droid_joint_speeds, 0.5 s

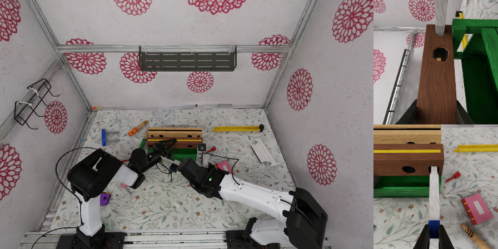R joints 55 77 50 -32 39 46, 263 -108 153, 76 -2 -65, -3 -100 0, 13. L joints -31 115 38 77 20 89, 376 6 144, 62 -79 0, 0 -1 -100, 44. Camera -117 -51 881, 64 0 -77, -1 -100 -1

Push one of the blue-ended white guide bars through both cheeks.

[-0.05, 0.03, 0.00, 0.05, -0.02, -0.06, 1.00, 0.00, 0.00, 0.00, 0.00, 0.00, 0.00, 0.56]
